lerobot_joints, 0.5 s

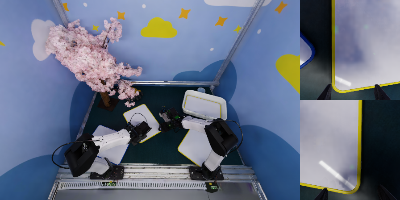R joints 34 102 55 -18 -15 8, 299 -54 32, 20 45 -87, 51 -81 -30, 63. L joints -49 82 42 -32 -12 -83, 216 117 48, 37 -9 -93, 53 -80 29, 56. Camera -126 55 888, 63 -1 -78, 0 -100 1
{"right_j1.pos": 33.8, "right_j2.pos": 101.7, "right_j3.pos": 55.4, "right_j4.pos": -18.4, "right_j5.pos": -15.1, "right_j6.pos": 8.1, "right_grip.pos": 65, "left_j1.pos": -48.5, "left_j2.pos": 81.8, "left_j3.pos": 42.4, "left_j4.pos": -32.4, "left_j5.pos": -11.9, "left_j6.pos": -82.6, "left_grip.pos": 58}

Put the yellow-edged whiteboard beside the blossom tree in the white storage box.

{"right_j1.pos": 33.6, "right_j2.pos": 100.3, "right_j3.pos": 56.5, "right_j4.pos": -17.6, "right_j5.pos": -15.0, "right_j6.pos": 8.0, "right_grip.pos": 65, "left_j1.pos": -48.6, "left_j2.pos": 81.7, "left_j3.pos": 42.9, "left_j4.pos": -32.7, "left_j5.pos": -11.7, "left_j6.pos": -82.2, "left_grip.pos": 59}
